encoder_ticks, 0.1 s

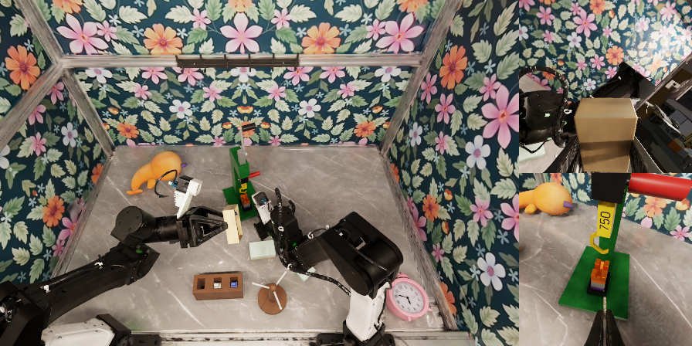R joints 36 105 35 49 5 -4, 378 -54 88, 80 47 -36, 53 -84 10, 2. L joints -31 71 31 59 57 -58, 201 20 320, 2 -99 16, -75 9 66, 46. Camera -125 -60 885, 64 0 -77, -1 -100 -1
2453,3246,2445,2606,2104,1999,2,1699,2860,2395,2718,2701,1391,46

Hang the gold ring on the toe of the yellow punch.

2470,3346,2556,2652,2214,2087,0,1699,2860,2395,2718,2701,1391,43
